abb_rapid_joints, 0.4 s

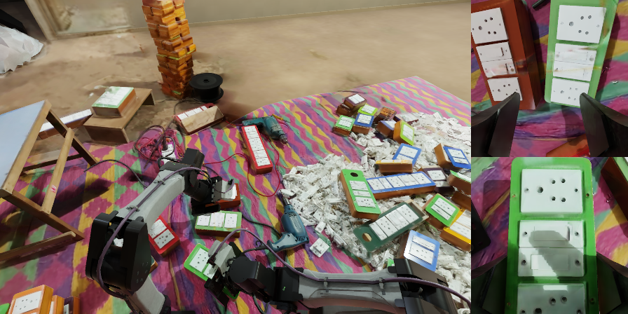R joints 76 59 23 5 14 8, 112 58 90, 44 74 -50, 86 -51 1, 81. L joints -15 95 75 -52 25 76, 335 97 117, 16 -48 -86, -98 4 -20, 69. Camera -112 1 816, 70 0 -72, -2 -100 -2
T_ROB_R: MoveAbsJ [75.8,59.4,23.0,5.5,14.1,8.0], vmax, fine, tool0;
T_ROB_R: g_MoveTo 81.2;
T_ROB_L: MoveAbsJ [-15.1,94.5,74.8,-52.5,25.2,76.3], vmax, fine, tool0;
T_ROB_L: g_MoveTo 69.3;

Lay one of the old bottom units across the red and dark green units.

T_ROB_R: g_MoveTo 65.4;
T_ROB_L: MoveAbsJ [-18.7,100.0,78.7,-56.8,27.2,76.5], vmax, fine, tool0;
T_ROB_L: g_MoveTo 70.4;
